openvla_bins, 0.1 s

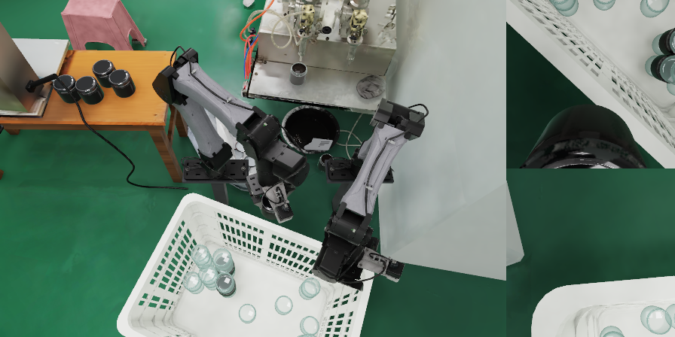R 284 262 862, 52 63 57, -48 77 -41, 87. L 49 84 892, 11 67 74, -94 32 -14, 62. Camera 1302, 0 -46 -89

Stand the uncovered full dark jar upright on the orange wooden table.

114 128 131 129 139 150 240 126 110 134 128 121 113 157
